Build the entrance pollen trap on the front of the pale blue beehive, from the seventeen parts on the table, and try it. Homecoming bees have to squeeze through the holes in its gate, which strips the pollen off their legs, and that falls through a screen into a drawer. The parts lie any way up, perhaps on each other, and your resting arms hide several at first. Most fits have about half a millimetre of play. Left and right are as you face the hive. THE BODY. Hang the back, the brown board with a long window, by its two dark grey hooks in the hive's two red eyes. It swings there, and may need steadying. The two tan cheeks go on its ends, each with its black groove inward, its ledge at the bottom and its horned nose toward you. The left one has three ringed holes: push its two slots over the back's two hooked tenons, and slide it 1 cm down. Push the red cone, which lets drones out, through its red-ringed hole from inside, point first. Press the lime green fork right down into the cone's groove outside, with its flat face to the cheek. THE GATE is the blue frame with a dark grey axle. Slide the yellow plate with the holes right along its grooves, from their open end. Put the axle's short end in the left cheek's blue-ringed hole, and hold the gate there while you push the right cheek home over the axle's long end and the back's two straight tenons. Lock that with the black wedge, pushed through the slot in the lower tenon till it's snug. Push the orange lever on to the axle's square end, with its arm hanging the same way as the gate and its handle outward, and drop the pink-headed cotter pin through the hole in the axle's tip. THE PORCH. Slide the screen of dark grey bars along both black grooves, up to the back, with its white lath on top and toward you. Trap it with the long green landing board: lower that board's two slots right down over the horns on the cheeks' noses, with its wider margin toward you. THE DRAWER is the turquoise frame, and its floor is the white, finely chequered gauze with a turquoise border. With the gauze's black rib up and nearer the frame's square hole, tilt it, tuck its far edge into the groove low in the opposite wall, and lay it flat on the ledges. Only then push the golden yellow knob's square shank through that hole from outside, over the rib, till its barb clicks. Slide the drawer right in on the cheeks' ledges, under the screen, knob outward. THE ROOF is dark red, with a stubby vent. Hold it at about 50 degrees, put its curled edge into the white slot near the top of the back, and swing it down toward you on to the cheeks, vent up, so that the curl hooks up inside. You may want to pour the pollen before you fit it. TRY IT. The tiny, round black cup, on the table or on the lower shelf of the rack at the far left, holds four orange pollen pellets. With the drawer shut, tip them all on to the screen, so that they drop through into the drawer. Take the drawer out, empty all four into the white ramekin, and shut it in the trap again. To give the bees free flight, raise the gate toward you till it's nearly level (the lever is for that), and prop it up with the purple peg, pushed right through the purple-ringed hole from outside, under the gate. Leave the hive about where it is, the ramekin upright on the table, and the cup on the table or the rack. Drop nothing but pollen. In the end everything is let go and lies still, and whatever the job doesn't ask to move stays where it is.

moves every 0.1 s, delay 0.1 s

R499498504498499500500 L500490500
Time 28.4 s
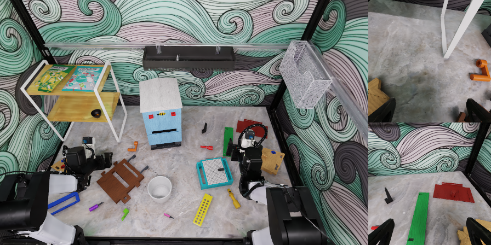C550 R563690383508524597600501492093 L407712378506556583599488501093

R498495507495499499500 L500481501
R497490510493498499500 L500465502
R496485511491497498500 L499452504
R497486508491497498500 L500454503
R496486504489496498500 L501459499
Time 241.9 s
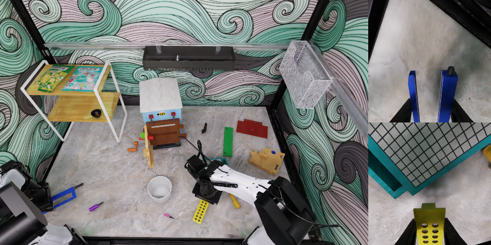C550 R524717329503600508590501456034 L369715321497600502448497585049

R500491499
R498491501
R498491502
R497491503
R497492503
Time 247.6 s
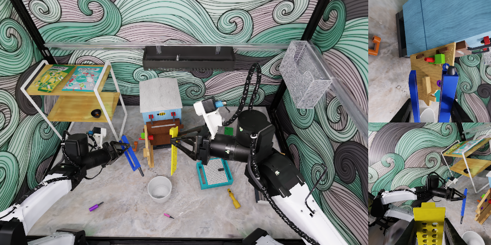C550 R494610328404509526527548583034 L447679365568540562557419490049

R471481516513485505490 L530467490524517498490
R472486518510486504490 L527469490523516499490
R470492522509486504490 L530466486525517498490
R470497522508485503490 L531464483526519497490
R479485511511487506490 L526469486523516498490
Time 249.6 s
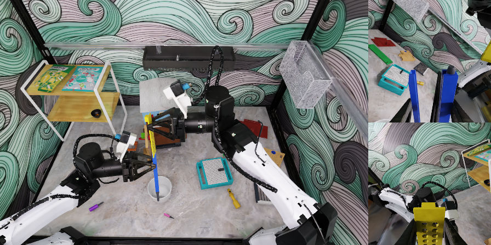C550 R477614341400505500502541591034 L479656334599504514514445417049

R500495497504499502490 L507479478520510494490
R500497498503499502490 L505481482518508494490
L504482484516507494490
L503483485515506494490
L502485486515506494490
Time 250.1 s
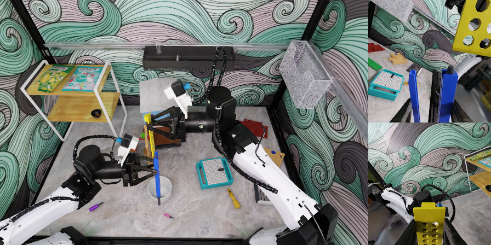C550 R477613341400503499500537593034 L481654330600501507507452413049

L502485486515505494490
L502485486514505494490
R500501501 L502486488513504495490
L500487491512503495490
L500489494511502495490
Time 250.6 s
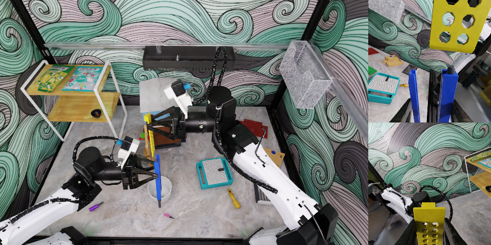C550 R477613341400503499500537593034 L481653326600499503502456410049

L500489495510502496490
L500490495510502496490
L500490495510502496490
L499490496509501496490
L499492497507501496490
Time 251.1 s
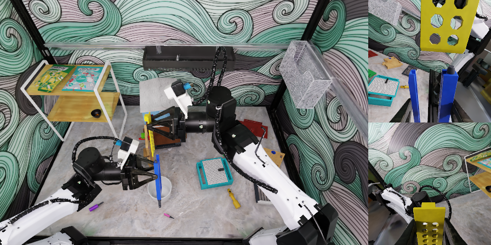C550 R477613341400503499500537593034 L481652326600497501500460408049

L499494498505500497490
L500495499503500498490
L500497500
hold
hold
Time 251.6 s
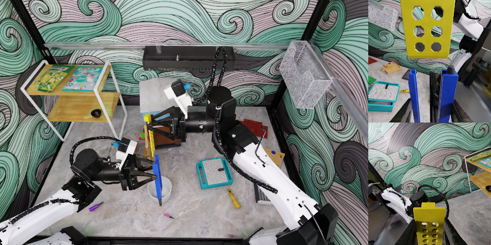C550 R477613341400503499500537593034 L481650325600494500498465406049

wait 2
R500501500
R500502500
R501504498500500499490
R502506497
R502507497
R503506496
R502502497
R502500497
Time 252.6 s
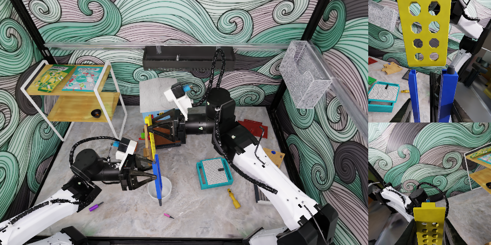C550 R478615340400504499501539592034 L481650325600494500498465406049

R502499497
R502499498
R501499498
hold
hold
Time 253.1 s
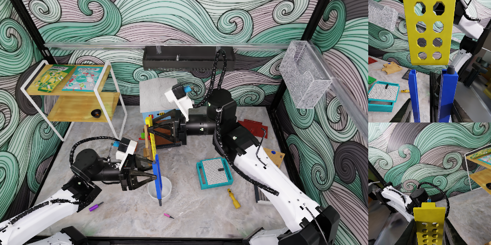C550 R478615340400504499500538593034 L481650325600495500498464407049

hold
hold
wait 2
R500503500
R500505499
R501506499
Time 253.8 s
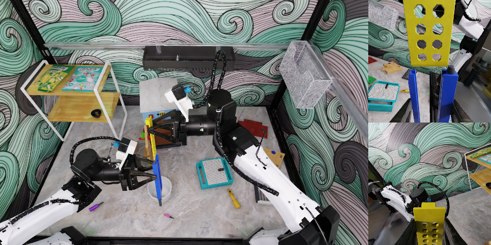C550 R478617340400505499501539592034 L481650325600495500498464407049

R501502498
R500499498
R500497498
R500498499
R500498499
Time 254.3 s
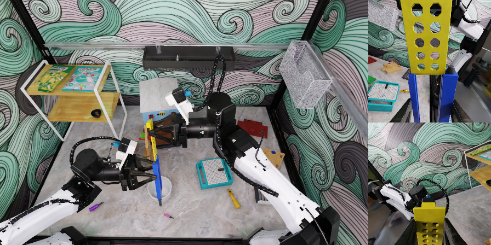C550 R478618339400505499501539592034 L481650325600495500498464407049

R500497499
R500497499
R500497499
R500497499
R499498499
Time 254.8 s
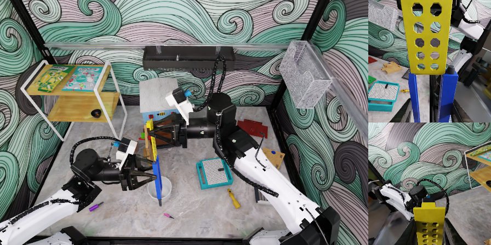C550 R478618339400504499500538592034 L481650325600495500498464407049

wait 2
R500500500
hold
R500501500
R500502500
R500503500
R500504499
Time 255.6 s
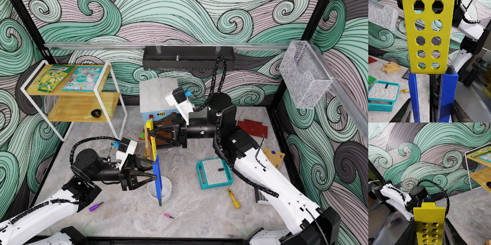C550 R478618339400504499500538593034 L481650325600495500498464407049

R500503499
R501502499
R501502499
R500503499
R500503499
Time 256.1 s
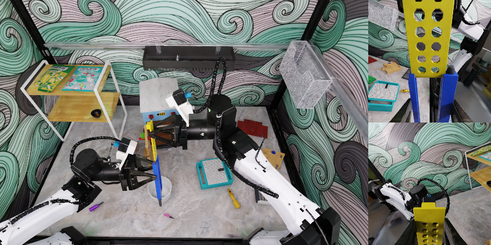C550 R479619338400504498500537593034 L481650325600495500498464407049

R500503500
R500502500
R500502500
R500502500
R500502500
R500502500
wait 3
R500504500
R500506498
R500508498
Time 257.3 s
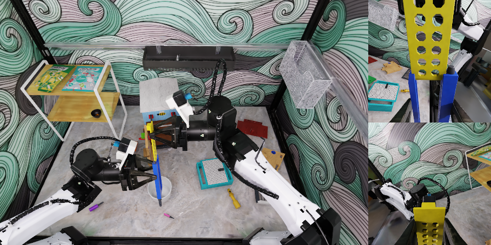C550 R478621338400504498500538592034 L481650325600495500498464407049

R500507497
R501508496
R501511495
R501513495
R501513495
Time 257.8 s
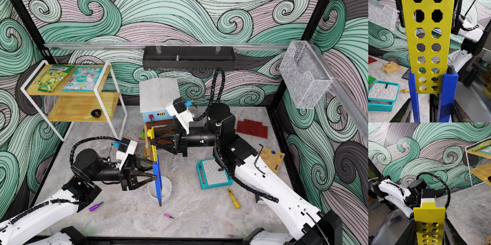C550 R479626336400505499501538592034 L481650325600495500498464407049

R500509497
R500507497
R500507498
R500508497
R500507498
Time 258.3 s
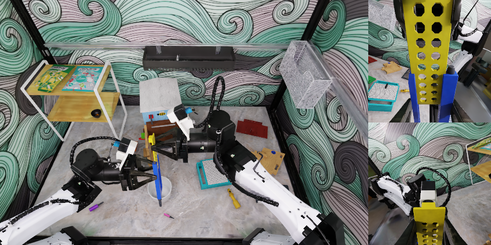C550 R479630334400504499501538593034 L481650325600495500498464407049

R499507498
R500507498
R499506498
R499503499
hold
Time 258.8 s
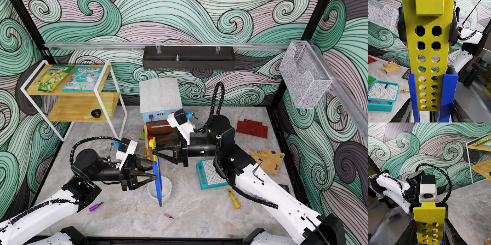C550 R479632333400504499501538593034 L481650325600495500498464407049

hold
hold
R499500500500500500514
R499500500500500500513
R499500500500500500512
hold
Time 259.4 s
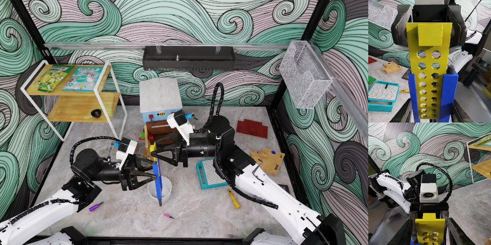C550 R479632333400504498500538593046 L481650325600495500498464407049

R501500502
R501500502
R500500502
R500500502
R500500502
hold
R504500501
R508500501
R514500500
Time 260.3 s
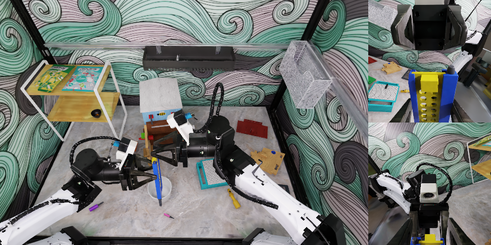C550 R479632333400504499501538593046 L481650325600495500498464407049

R519500499
R520500496
R517500493500497500500
R511502492499496499500
R509503492499496499500
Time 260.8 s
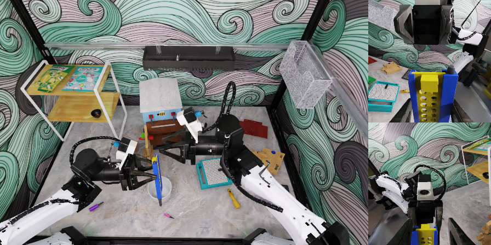C550 R486631335400503501502537593046 L481650325600495500498464407049

R509504493499497499500
R510503494
R511503494
R511502494499497499500
R508503494499497499500
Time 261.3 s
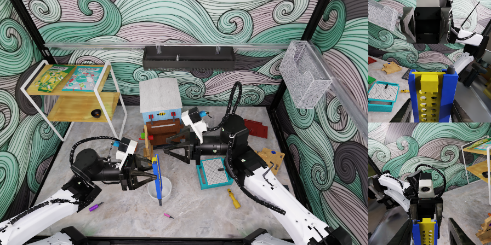C550 R489631335400503501502537593046 L481650325600495500498464407049

R505504493499497498500
R502504493499497498500
R502504494
R502502495
R502501495
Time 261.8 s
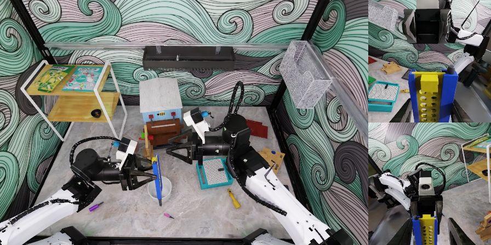C550 R489632334400504500502538592046 L481650325600495500498464407049

R502500495
R501499497
R501499498
hold
hold
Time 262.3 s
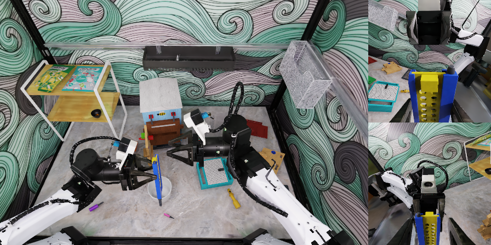C550 R490632333400505498500538592046 L481650325600495500498464407049

hold
R505504505499503500500 L502501504497498501490
R509509510497507499500 L505501509493496501490
R517519517494512497500 L508502515488492502490
R522528522491515495500 L511503521483489502490
R519526520491513495500 L510502521484490502490
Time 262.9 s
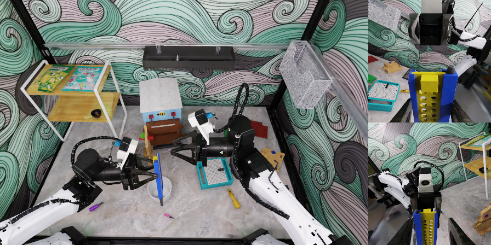C550 R496635337401507508510541590046 L483650327600496506503457410048

R521530521490515494500 L509503524482488502490
R523533520490516493500 L509504525481487502490
R521530518491514494500 L509503522483488502490
R523532517491515494500 L509504523483488502490
R525535516490515494500 L508505524482486502490
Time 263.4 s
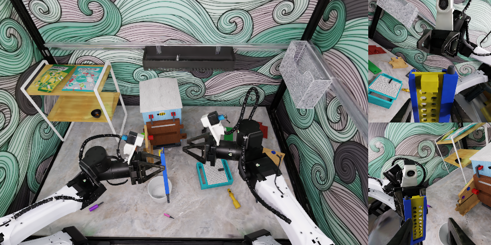C550 R503643343404514523527548583046 L486651333598500517514443419048

R523533513491514494500 L507505521484488502490
R525533512490515494500 L507505521483487501490
R526535511490515494500 L507506523483486501490
R525533510490514494500 L506505520484487501490
R527535509490514494500 L505506521484486501490
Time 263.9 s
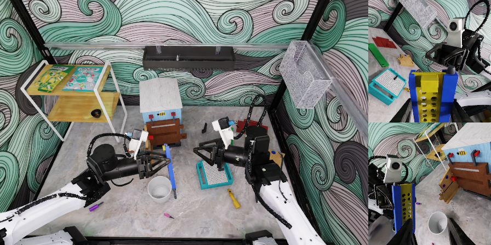C550 R514654347411523539545555571046 L489654340595506531526430434049

R528536507489514494500 L504506522484485501490
R525534505490513495500 L504505519486487501490
R521531503491511495500 L504507521484485501490
R519528502492510496500 L503508522483482501490
R514521501494507497500 L503509523482480500490
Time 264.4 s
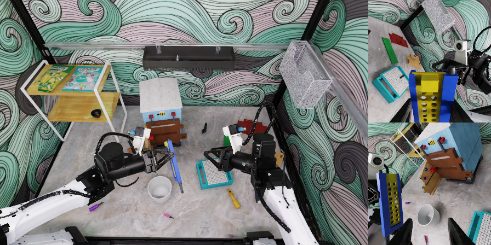C550 R523663349419532549558559557046 L491657346588515544537420452049

R508515500496504497500 L502511524481478500490
R502510500498502498500 L499512524481477500490
R501508501 L497512523482475500490
R501506501 L495512522483474500490
R500506501 L494512521484474500490
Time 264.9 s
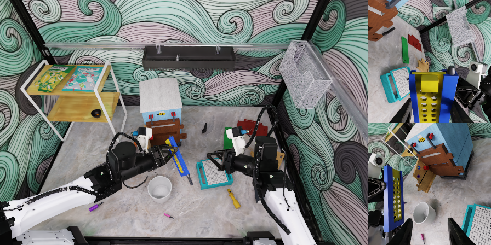C550 R525665349421535551561559553046 L493662352574528562547413483049

R500506500 L491511520486473500490
R500504500 L489511518487472500490
L488510516489471500490
L487510515490470499490
L486511520492470498490
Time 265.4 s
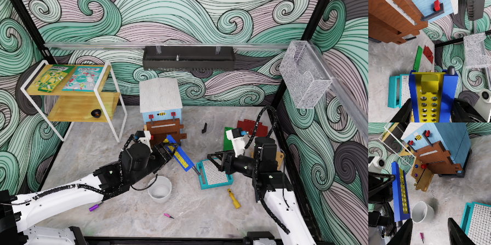C550 R525667349422536551562559552046 L492665356555536575548413507049

L485512524495469496490
L485515530498470494490
L487516532500470492490
L488513532503472490490
L490507532505473488490
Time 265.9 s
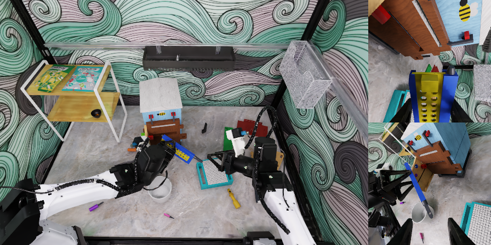C550 R525667349422536551562559552046 L488675365530540587540412526049

L489503529507475487490
L490501527508476487490
L489501523507478488490
L488502521507480489490
L487502519507481490490
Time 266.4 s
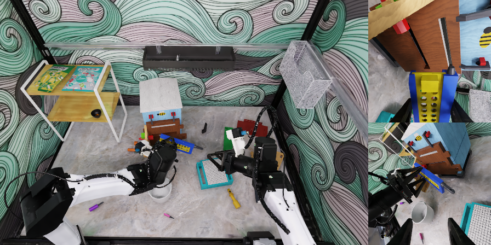C550 R525667349422536552562559552046 L487680373512532594523407529049

L486504517507482491490
L486505516506483492490
L486505514506484492490
L487505513505484493490
L487505512505485494490
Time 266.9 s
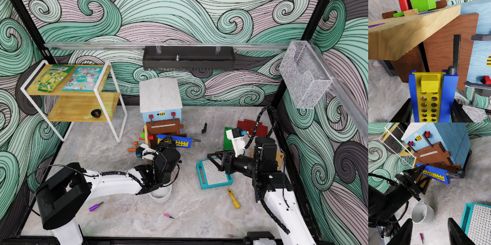C550 R525667349422536552562559552046 L484683377500526596510404526049

L489503510504488495490
L488504508504489496490
L488504508504489497490
L489506508503489497490
L489508507503490498490
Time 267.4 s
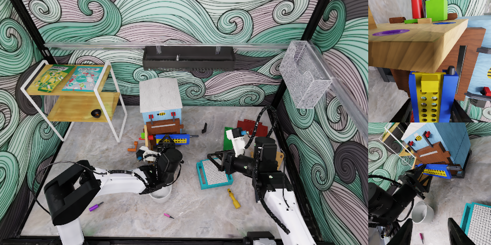C550 R525667349422536552562559552046 L482685379492523597503403523049

L489506507503490498490
L490504506502492498490
L491503505501494499490
L492502504501495500490
L493502504500495501490
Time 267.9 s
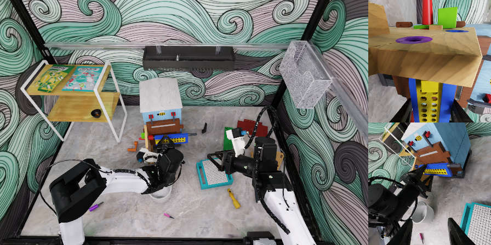C550 R525667349422536552562559552046 L481686380488521597498402521049

L494503503500496501490
L494504503500496502490
L494505502499496502490
L496504502499497502490
L498502501
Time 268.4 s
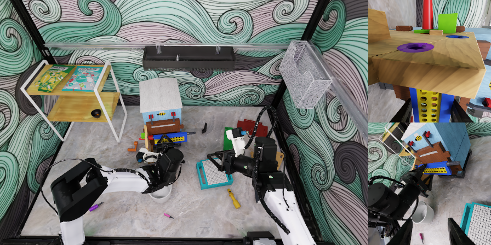C550 R525667349422536552562559552046 L480686381485520597498402520049

hold
L499503499
L499503499
L500502499
hold
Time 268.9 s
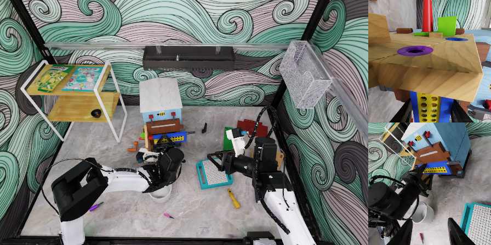C550 R525667349422536552562559552046 L479686381484520597498402520049

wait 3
L499500500
L497500500
L496499499501501500490
L495499499
L494499499
L494496499501501499490
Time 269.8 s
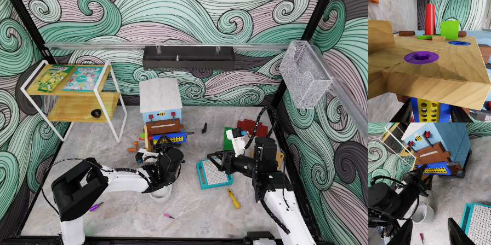C550 R525667349422536552562559552046 L478687381483521596499402521049

L495495499
L495493498502502498490
L495492498502502498490
L496490498502502498490
L497488499503502497490
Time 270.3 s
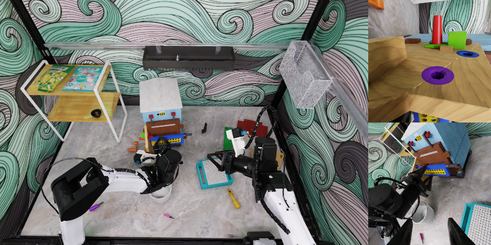C550 R525667349422536552562559552046 L476689381482521596500402522049

L498487499503503497490
L498487499502503497490
L498487499502503498490
L499487499502502497490
L499489499502502498490
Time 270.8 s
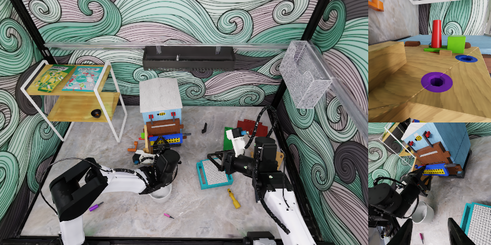C550 R525667349422536552562559552046 L475689381483521596499402521049

L499489499502502498490
L499489499502502498490
L499489499502502498490
L500490499502502498490
L500493500
L500497500
